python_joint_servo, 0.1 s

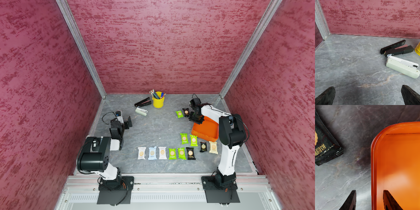R joints 13 116 82 -44 8 38, 417 -231 40, 23 -10 -97, -43 -90 -1, 37. L joints 0 89 21 52 -2 -4, 397 314 115, 96 5 -28, 7 -100 5, 92. Camera -131 74 893, 64 -1 -77, -1 -100 1
right.servo_j([0.232, 2.025, 1.438, -0.776, 0.142, 0.670])
right.gripper.move(0.037)
left.servo_j([0.005, 1.555, 0.368, 0.908, -0.042, -0.068])
left.gripper.move(0.092)

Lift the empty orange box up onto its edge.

right.servo_j([0.233, 2.028, 1.421, -0.781, 0.142, 0.652])
right.gripper.move(0.036)
